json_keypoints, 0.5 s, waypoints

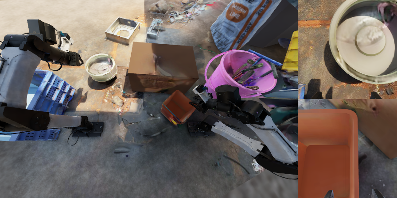R 132 -278 188, 47 46 -76, 71 -71 1, 42. L 338 408 265, 53 1 -85, -3 -100 -4, 50. Camera -84 16 710, 39 -5 -92, -1 -100 5
{"right": {"points": [75.5, -332.7, 279.2, 109.7, -255.9, 188.2, 153.4, -299.6, 188.8]}, "left": {"points": [274.3, 406.5, 366.8, 336.4, 373.5, 263.6, 338.6, 442.9, 266.1]}}

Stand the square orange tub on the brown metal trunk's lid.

{"right": {"points": [98.3, -312.6, 238.4, 134.9, -233.1, 150.5, 178.5, -277.6, 150.6]}, "left": {"points": [274.2, 406.5, 366.9, 336.4, 373.3, 263.8, 338.7, 443.1, 266.3]}}
